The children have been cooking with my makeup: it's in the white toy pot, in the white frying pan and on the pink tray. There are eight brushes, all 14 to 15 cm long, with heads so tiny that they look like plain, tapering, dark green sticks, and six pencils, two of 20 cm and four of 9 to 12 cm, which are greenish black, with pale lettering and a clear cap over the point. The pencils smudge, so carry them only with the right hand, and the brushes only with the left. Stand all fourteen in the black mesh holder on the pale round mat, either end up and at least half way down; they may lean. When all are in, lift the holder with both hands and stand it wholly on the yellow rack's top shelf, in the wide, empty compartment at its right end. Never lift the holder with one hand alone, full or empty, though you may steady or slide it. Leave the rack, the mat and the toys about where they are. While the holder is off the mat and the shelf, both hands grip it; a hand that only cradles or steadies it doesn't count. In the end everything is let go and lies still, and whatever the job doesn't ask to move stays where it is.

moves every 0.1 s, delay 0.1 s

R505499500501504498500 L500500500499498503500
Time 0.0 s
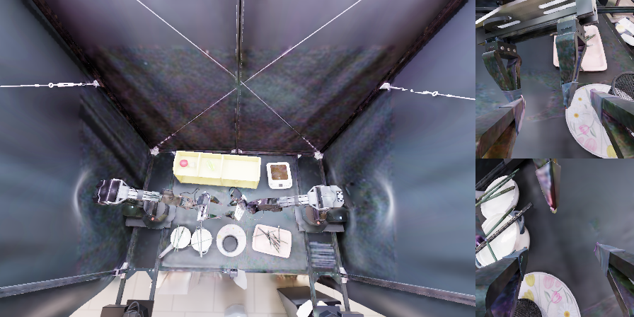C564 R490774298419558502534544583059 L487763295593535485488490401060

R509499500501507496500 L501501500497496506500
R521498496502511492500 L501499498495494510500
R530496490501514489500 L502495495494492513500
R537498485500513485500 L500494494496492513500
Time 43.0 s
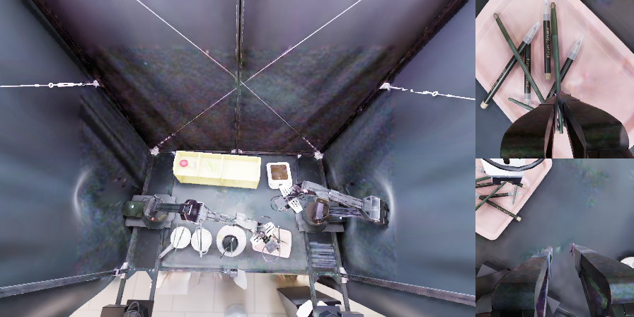C564 R566759300468593482451500587015 L553797263544587479425523437000

L483428494495485506500
L482431494495485506500
L481445495494484507500
L480457495494483507500
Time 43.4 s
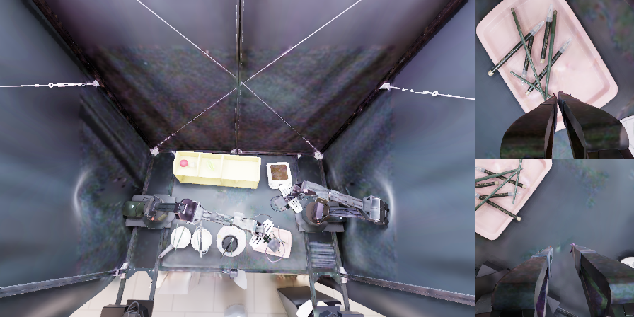C564 R566759300468593482451500587015 L547780261540590481437512423000

L480465496494483507500
L479468494493483508500
L479469494493484508500
L479470495493484508500
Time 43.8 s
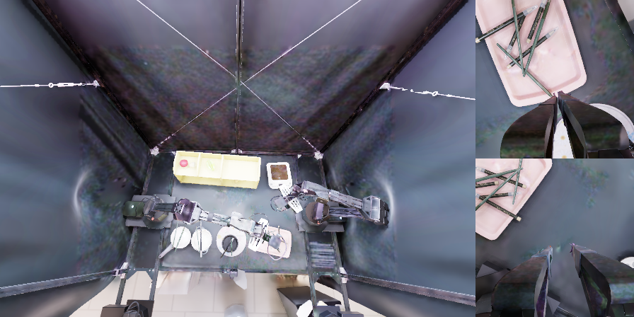C564 R566759300468593482451500587015 L540771260532593482456498410000

L478471494492484508500
L478470494492483508500
L478470493492484508500
L478472493492484508500
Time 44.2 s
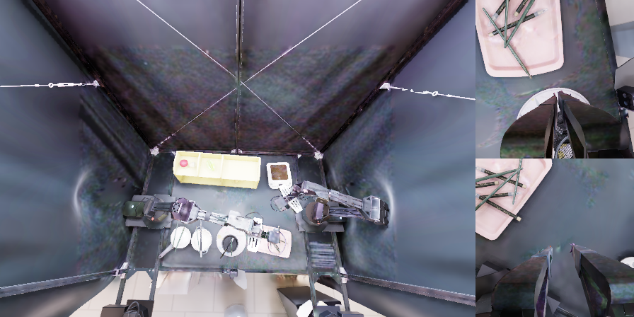C564 R566759300468593482451500587015 L533765258524595480478485404000

L478473494492485509500
L478473494491485509500
L479474494492485510500
L478474496492485511500
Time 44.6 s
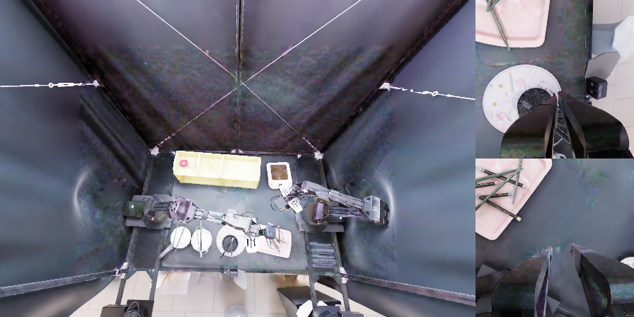C564 R566759300468593482451500587015 L525759255516595475501474403000

L479476496492485512500
L480475498492485512500
L480474500492485511500
L480475500493485511500
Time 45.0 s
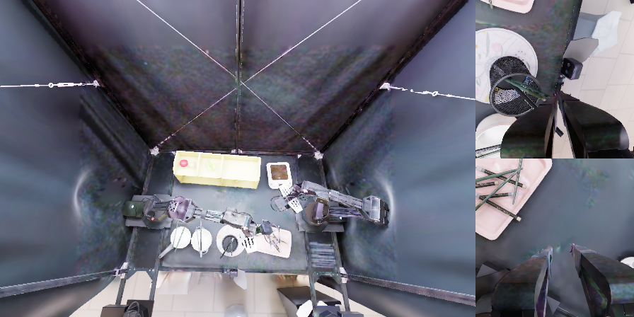C564 R566759300468593482451500587015 L518753252506594468525467409000

L480476500493485512500
L479480499493486514500
L479480500494486514500
L479480499494486514500
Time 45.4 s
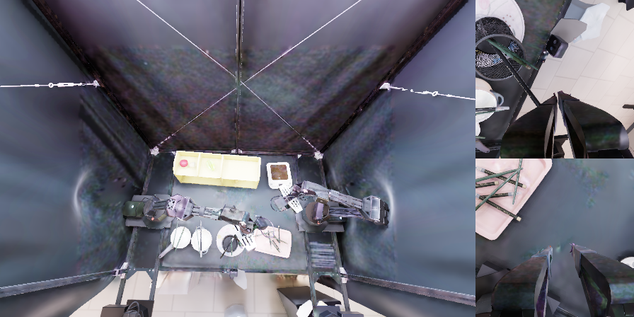C564 R566759300468593482451500587015 L511746251498592460548466419000

L483482500495488511500
L486486501496491509500
L491492503498495505500
L495496504499498502500
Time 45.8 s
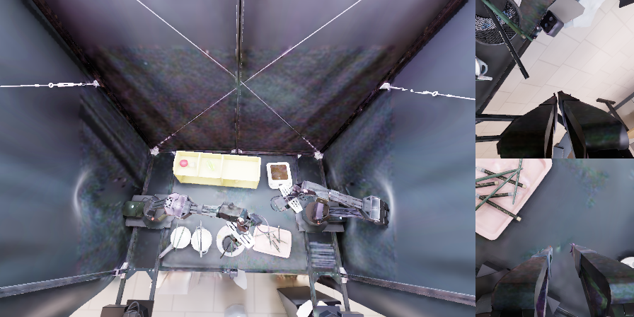C564 R566759300468593482451500587015 L506741249492589455563469429000

L497497503
L498498503
L499497503
L499498503
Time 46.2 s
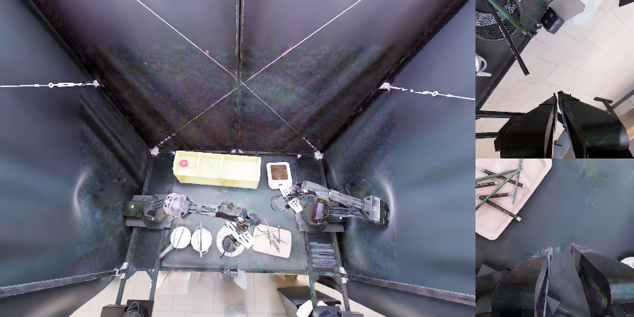C564 R566759300468593482451500587015 L506741249492588454564469429000

L499498504
L499498503
hold
hold
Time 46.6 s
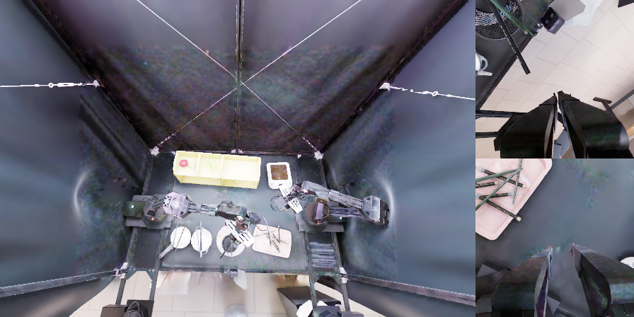C564 R566759300468593482451500587015 L506740250492588454564469430000

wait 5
L506506501501502497500
L512512502501504493500
L522521504502506489517
L528527506503507486517
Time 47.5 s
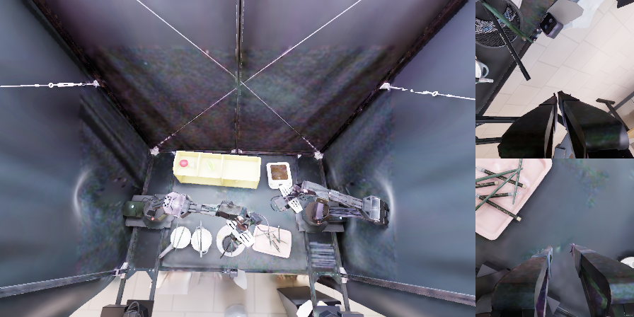C564 R566759300468593482451500587015 L508742251495589454560466427002

L524524505503505489513
L525527506503506489500
L529532507504507488500
L524529506503506490500
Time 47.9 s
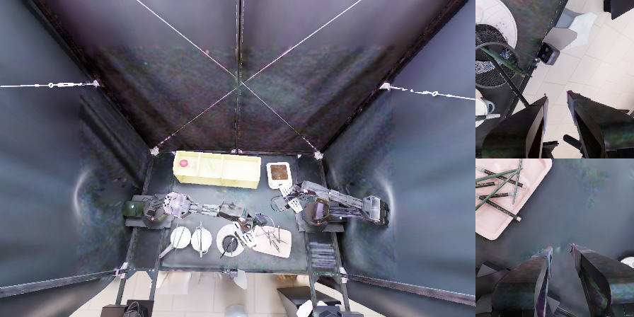C564 R566759300468593482451500587015 L517749252508590457544458421017

L526531507503505490500
L529533507503507488500
L524529506503505490500
L525530506503506489500
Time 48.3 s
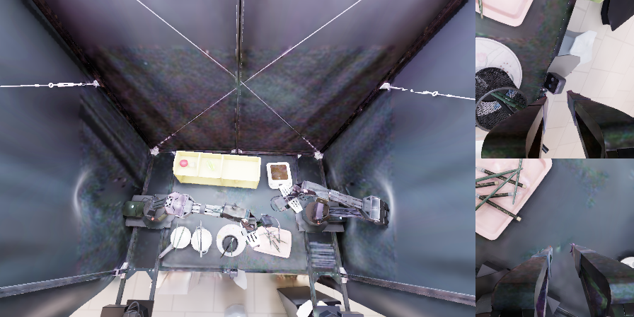C564 R566759300468593482451500587015 L524756254517590459533455417017

L529533507504507487500
L525529506503506490500
L525530507503505490500
L528532507503507487500
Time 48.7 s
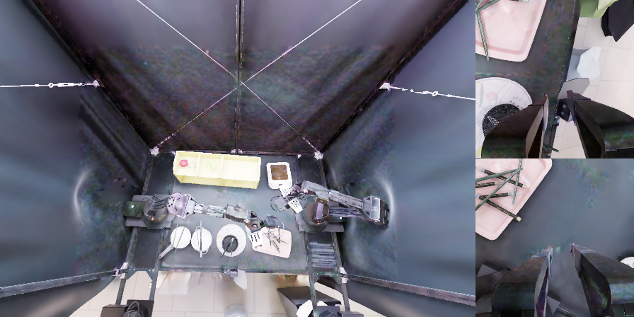C564 R566759300468593482451500587015 L533764256527588460520454413017

L524529506503506490500
L525531507503506489500
L528533507503507487500
L524529506502505490500
